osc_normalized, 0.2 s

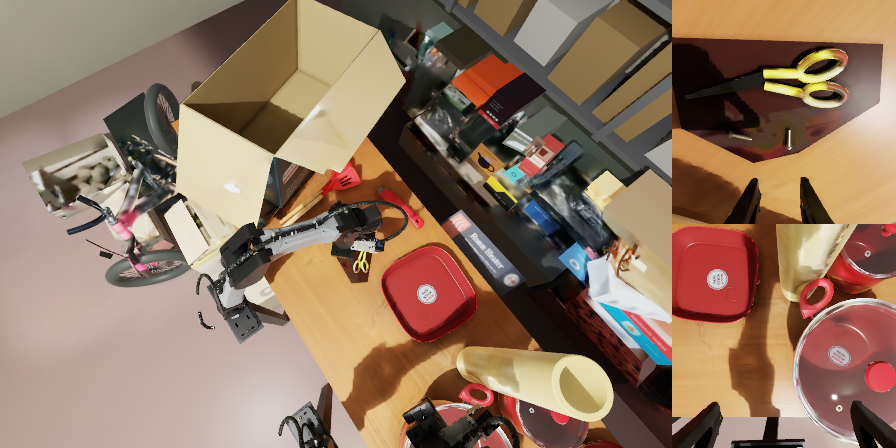R 279 -281 304, 47 -1 -89, -1 -100 1, 93. L 379 168 69, 3 -2 -100, -71 -71 -1, 30. Camera 207 -24 1032, 19 27 -94, 81 -58 0

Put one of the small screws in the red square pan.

[0.000, 0.000, 0.000, 0.000, 0.000, 0.000, -1.00, 0.005, -0.002, -0.037, 0.007, 0.009, -0.016, 0.35]
